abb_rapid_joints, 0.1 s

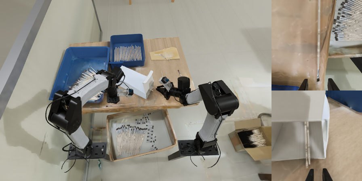R joints 12 109 35 39 -40 -24, 368 -122 34, 49 75 -44, 84 -55 -1, 14. L joints -29 101 72 -61 2 57, 274 154 73, 0 -3 -100, -100 -7 0, 29. Camera -102 25 861, 49 0 -87, -3 -100 -2
T_ROB_R: MoveAbsJ [11.8,108.6,34.8,38.8,-39.7,-23.6], vmax, fine, tool0;
T_ROB_R: g_MoveTo 13.9;
T_ROB_L: MoveAbsJ [-28.8,100.6,72.4,-61.4,1.6,56.9], vmax, fine, tool0;
T_ROB_L: g_MoveTo 29.2;

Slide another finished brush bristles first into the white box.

T_ROB_R: MoveAbsJ [7.2,99.4,29.0,34.9,-39.2,-23.6], vmax, fine, tool0;
T_ROB_R: g_MoveTo 14.3;
T_ROB_L: g_MoveTo 28.7;
